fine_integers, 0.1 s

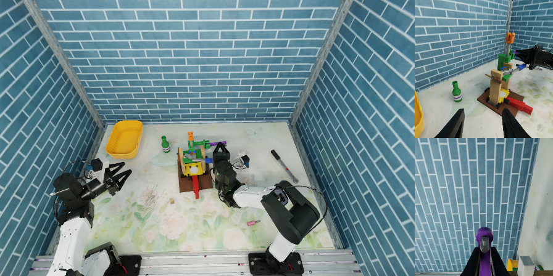R 408 -109 218, 100 -1 0, 0 -1 -100, 13. L 278 253 256, 70 -71 -6, -71 -71 2, 44. Camera -126 -45 914, 64 -1 -77, -2 -100 0
40795,-10917,21821,-12102,12108,-12184,1327,27822,25346,25570,18244,-7394,16978,4445

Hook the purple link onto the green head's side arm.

40886,-10733,22223,-12045,11999,-12073,0,27817,25336,25600,18235,-7411,16995,4502
